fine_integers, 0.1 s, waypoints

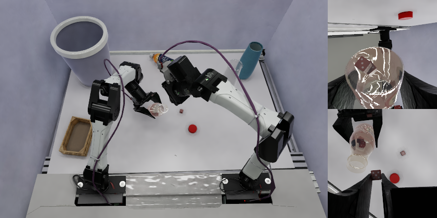R 285 4 243, 44 43 -79, 70 -72 -1, 14. L 297 68 109, -51 -60 -62, 73 -68 6, 60. Camera -171 49 956, 50 -1 -87, -2 -100 0
28484,370,24277,-25524,-10268,-8754,1441,29710,6818,10892,23145,9775,-10923,5969

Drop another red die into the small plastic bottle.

25541,2937,24277,-26351,-10366,-7724,714,29664,6807,10841,23110,9756,-11081,5646
